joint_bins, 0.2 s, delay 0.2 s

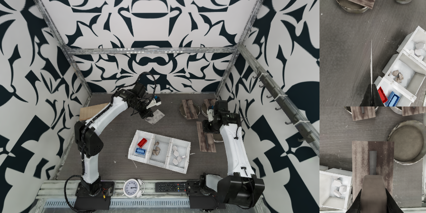R joints -7 70 71 -70 -3 -2, 261 -328 213, 36 0 -93, -7 -100 -2, 28. L joints -34 115 114 -66 22 28, 362 -7 211, 10 -52 -85, -91 -39 13, 2. Camera -121 -54 897, 63 0 -78, -1 -100 0

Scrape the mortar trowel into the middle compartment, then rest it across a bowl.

117 158 140 139 145 172 0 144 148 121 145 153 86 0
